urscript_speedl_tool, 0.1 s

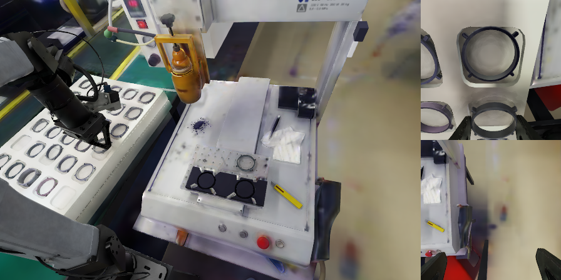R 332 202 113, 15 88 45, 95 0 -31, 92. L -347 386 304, 1 100 -5, 90 -3 -43, 46. Camera 522, -12 80 58, 99 15 0

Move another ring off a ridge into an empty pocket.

speedl(in_tool([0.000, 0.000, 0.000, 0.00, 0.00, 0.00]), a=5) # right
rq_move(0) # right
speedl(in_tool([-0.010, -0.001, 0.026, 0.00, 0.00, 0.00]), a=5) # left
rq_move(148) # left
